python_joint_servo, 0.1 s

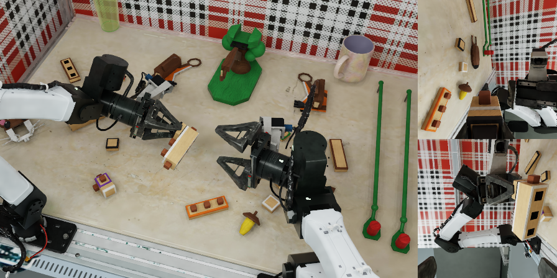R joints 22 41 17 20 -54 86, 171 -88 230, 24 97 -5, 1 -5 -100, 94. L joints -26 78 38 6 56 -55, 236 35 169, 5 -95 -31, -10 -31 94, 30. Camera -397 -216 952, 62 17 -77, 27 -96 0
right.servo_j([0.388, 0.716, 0.297, 0.351, -0.939, 1.500])
right.gripper.move(0.094)
left.servo_j([-0.450, 1.361, 0.671, 0.108, 0.984, -0.956])
left.gripper.move(0.030)

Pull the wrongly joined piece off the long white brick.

right.servo_j([0.477, 0.784, 0.295, 0.500, -0.827, 1.587])
left.servo_j([-0.491, 1.262, 0.501, 0.766, 1.079, -1.591])
left.gripper.move(0.000)
